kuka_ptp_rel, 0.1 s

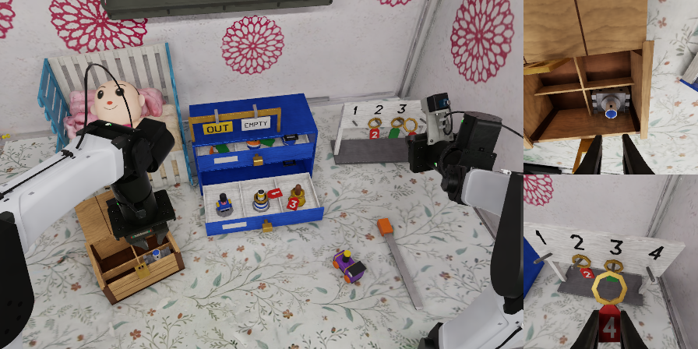R joints -23 90 46 17 -21 -14, 430 -426 148, 91 1 -42, 3 -100 4, 21. L joints -28 110 91 -72 1 -43, 309 130 102, -2 0 -100, 25 -97 -1, 21. Camera -119 2 745, 65 -12 -76, -18 -98 0

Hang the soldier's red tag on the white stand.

R: PTP_REL {A1 -0.83, A2 1.85, A3 1.14, A4 2.01, A5 0.61, A6 1.57}
R: GRIP(8.1)
L: GRIP(21.0)
